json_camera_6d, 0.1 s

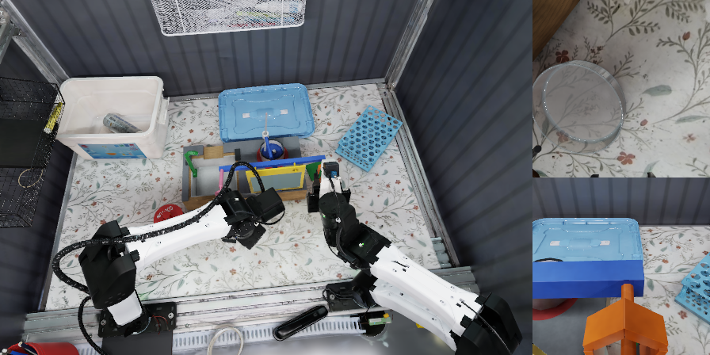R 144 -1 830, -9 -70 71, 99 -10 3, 25. L -61 145 868, -3 26 97, 77 62 -15, 24. Camera 923, -2 -46 -89
{"right": {"position": [0.144, -0.001, 0.830], "rotation": [-0.051, -0.710, -0.703, 0.995, -0.099, 0.027], "gripper": 0.025}, "left": {"position": [-0.061, 0.145, 0.868], "rotation": [0.641, -0.737, 0.216, 0.767, 0.624, -0.147], "gripper": 0.024}}

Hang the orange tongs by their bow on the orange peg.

{"right": {"position": [0.144, 0.000, 0.831], "rotation": [-0.050, -0.708, -0.704, 0.995, -0.097, 0.027], "gripper": 0.015}, "left": {"position": [-0.061, 0.145, 0.868], "rotation": [0.642, -0.736, 0.216, 0.767, 0.625, -0.148], "gripper": 0.024}}
